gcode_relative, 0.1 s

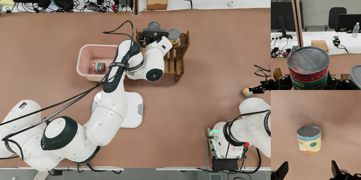R 277 -727 113, 34 17 -93, -47 89 0, 90. L 520 -86 325, 92 -6 -38, -7 -100 0, 62. Camera -78 6 1063, 33 1 -94, 0 -100 -1

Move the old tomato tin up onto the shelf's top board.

T1 G91 G1 X2.2 Y-3.9 Z-6.7 A-0.2 B0.9 C0.5 S89.6
T2 G91 G1 X2.7 Y-1.2 Z-5.0 A0.0 B0.0 C0.0 S22.0
